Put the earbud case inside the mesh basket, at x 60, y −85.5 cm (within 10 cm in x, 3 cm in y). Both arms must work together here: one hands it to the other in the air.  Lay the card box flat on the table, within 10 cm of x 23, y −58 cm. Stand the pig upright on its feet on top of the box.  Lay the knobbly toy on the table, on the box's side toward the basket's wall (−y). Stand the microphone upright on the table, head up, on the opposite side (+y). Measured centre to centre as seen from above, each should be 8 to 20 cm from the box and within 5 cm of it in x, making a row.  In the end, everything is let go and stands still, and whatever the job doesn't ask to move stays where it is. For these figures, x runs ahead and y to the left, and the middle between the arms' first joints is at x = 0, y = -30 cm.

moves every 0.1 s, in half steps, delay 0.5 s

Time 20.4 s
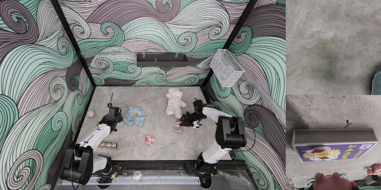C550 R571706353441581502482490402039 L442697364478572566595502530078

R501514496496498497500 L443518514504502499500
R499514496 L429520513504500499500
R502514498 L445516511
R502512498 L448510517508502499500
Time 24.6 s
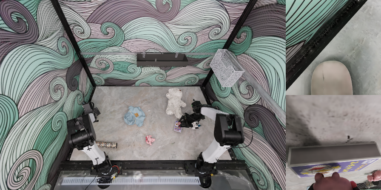C550 R571710352442582499483487402038 L390711378456571554577499564078

L495516505
L495514505
L496510501
L498504500
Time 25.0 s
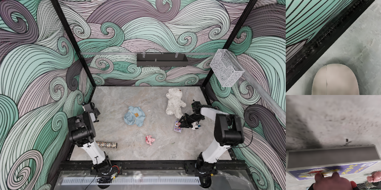C550 R571711352442582499483487402038 L389714379454572552574499567078

L498502498500496502495
L497504496500496502495
L499504496498496502491
L499506496498496500491
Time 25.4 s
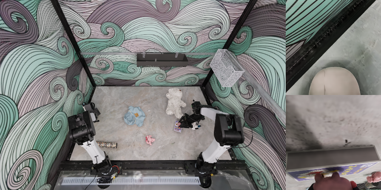C550 R571711352442582499483487402038 L388716380454572552574499567078

L501508494498496500491
L503506496498498500491
L504504497498498500491
L504504497498500500491
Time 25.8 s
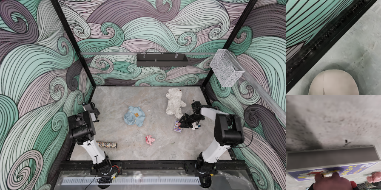C550 R571711352442582499483487402038 L388716381453571553574499567073

L501504496498500498491
L499504496498500498491
L499504496498500498491
L499504496498500498495
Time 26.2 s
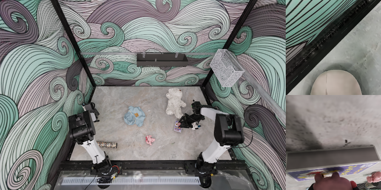C550 R571711351442582499483487402038 L387716380451571552573500569059

L499504496498500498495
L499504496498500498495
L499504496500500498506
L501504496
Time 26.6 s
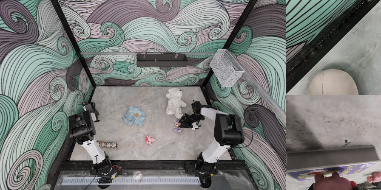C550 R571711351442582499483487402038 L388716381451570552573500569051

L502504498
L504504497
L502504498
L502504498
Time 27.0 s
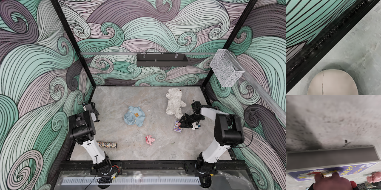C550 R571711351442582499483487402038 L388716381451570552573500569051

L504504497
L504504499
L504504499
L504504497
L504504497
L502502498
L502502498
L502502498
L502502498
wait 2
L504502497
L504502497
L502502498
hold
L502502498
L502502498
L502502498
R500500502500500500528 L502490498
R500500502500500500528 L502476498
R500498502502500500516 L510450499498504500500
L516424500500504500500
R501498504 L536414509506512499500
R501498504 L554408525514518500500
R501498504 L571410535520524501500
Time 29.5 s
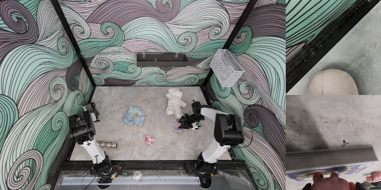C550 R571711351442582498483486402057 L388716380452571552573500569051

R501498504 L557428533518518502500
R501490504 L558440525518520500500
R503482504 L563446522518520498500
R503474504 L577444520518524498500
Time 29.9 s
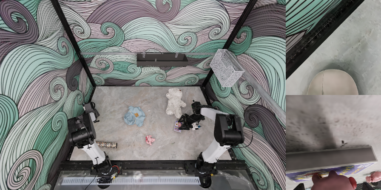C550 R571711351442582498483486403065 L393712377458576550575499566051

R503474504 L562440526520520499500
R503462506 L562438524522520499500
R505450509 L565438522522522497500
R505440509 L579436518522526495500
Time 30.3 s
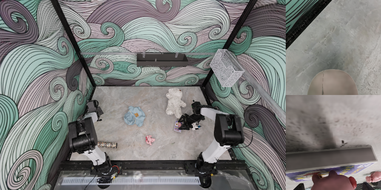C550 R571711351442582498483486403065 L404707379467575558582493556051

R505448507 L563438522522520497500
R499456508510490501500 L563438520522520497500
R491460511516484500500 L569440517520522495500
R486456518522478501500 L580436514519526493500
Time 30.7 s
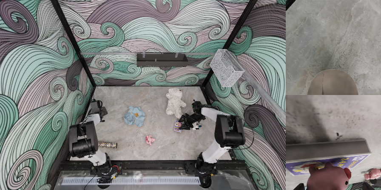C550 R571708350442582498483485403065 L415704379478574563588488546051

R488458520520482501500 L565438516520522495500
R483466522522480501500 L564438514522522495500
R479474523524478501500 L570440511519524493500
R473476526528474500500 L584438509521528493500
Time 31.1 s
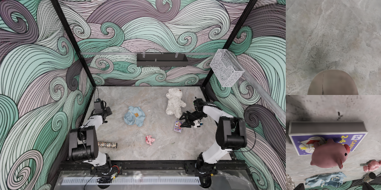C550 R571702351442582499484488402065 L427701379489573568592482534051

R479476527526480501500 L566438511519522493500
R478474533531478502500 L566438509519522493500
R476472535534478501500 L570436509519524491500
R471470540536474501500 L586432507521528489500
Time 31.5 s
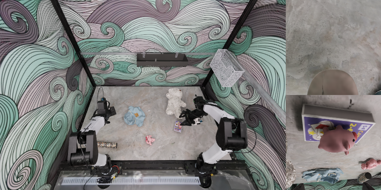C550 R570698353442582501491495400065 L438697378502571570595477521051

R476470535533480502500 L564434512521522491500
R475470538533480502500 L566430509521522491500
R473468538535478503500 L570428509521524491500
R467466541539474503500 L588422507523530489500
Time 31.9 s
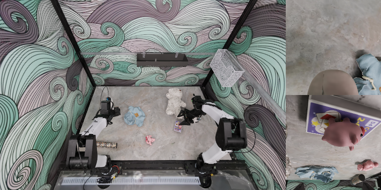C550 R567697354442582502501503400065 L449694377514570570596472508051

R475468538533480504500 L566422513523522491500
R473466540535480503500 L566416513525522489500
R469462540537478503500 L572408513526524486500
R461458541541474503500 L590400510528530484500
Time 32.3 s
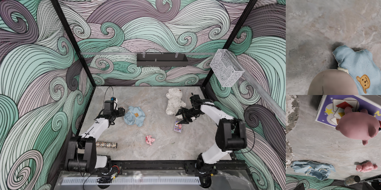C550 R564696356442581504510512401065 L460692374527568568594467496051

R469462538537478503500 L569404517528524486500
R469460538537480505500 L568404513526524486500
R467458539539478505500 L574404508526526484500
R459454542543474504500 L591398502526532482500
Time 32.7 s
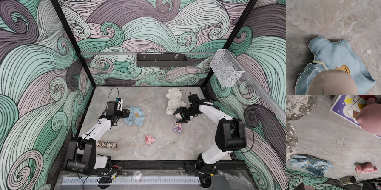C550 R561694358441580506518521404065 L470691371538567564591462485051

R453448543545472506500 L598398497526534482500
R451446545547472506500 L596398495526534480500
R451444543547474506500 L596404491524534481500
R443438542551470507500 L569418501522524483500
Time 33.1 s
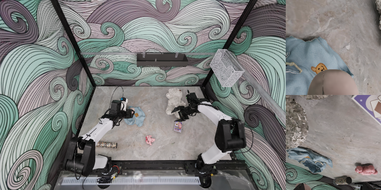C550 R557692360440579509527531409065 L480688369550564559586457473051

R435430545556468511500 L544428512521514487500
R425420544562464512500 L523438523519504491500
R421414543564464514500 L518438526521502491500
R416408537565464516500 L518438526521502491500
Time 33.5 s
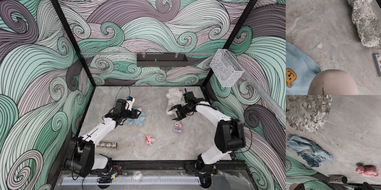C550 R551690362438577512537542417065 L493681364564558551577453457051

R414402536565466516500 L518438526521502491500
R436416535554474513500 L515444524519502493500
R435412531552476515500 L512460517515502494500
R439414526551478518500 L505480509510500497500
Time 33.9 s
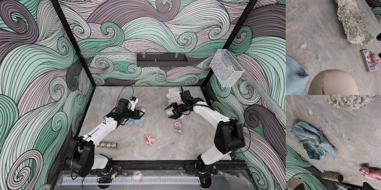C550 R543685364434574515546556431065 L498679362569556546572450452051

R434412523551478518500 L503496504
R438410520549480518500
R446412521545482516500
R455416522541486517500 L498506498
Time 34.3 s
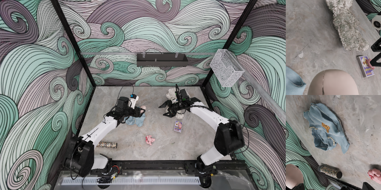C550 R532679365428568518553569450065 L500673365571551549571451449051

R460422521538486515500 L496506499
R464428519536488515500 L496506499
R466428519534490514500 L496506499
R466428519534490514500 L498506498
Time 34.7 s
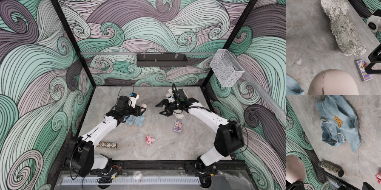C550 R525674364424563519554576463065 L501671366572548550570452447051

R466428519534490514500 L498506498
R468428518534490514500 L498506498
R472432518532492514500 L498506498
R476436519530492512500 L498506498
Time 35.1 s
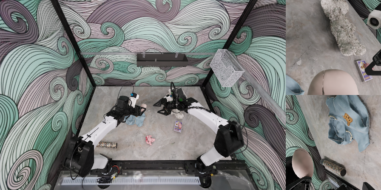C550 R522671364422559519553579470065 L501671366572548550570452447051

R480438519528494512500 L498506498
R480440519526494513500 L498506498
R482440518526496511500 L498504498
R482440518526496511500
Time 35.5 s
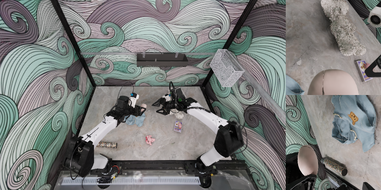C550 R519669364421558519553581474065 L501671366572548550570452447051

R484446516524496511500
R490462513519496508500
R493482509511498505500
R497496504
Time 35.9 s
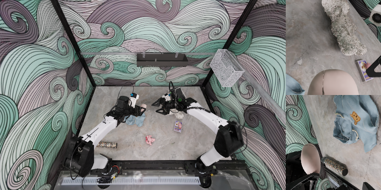C550 R519669364420557519552582476065 L501672366571549551570452447051

hold
R500506500
R500506500
R500506500
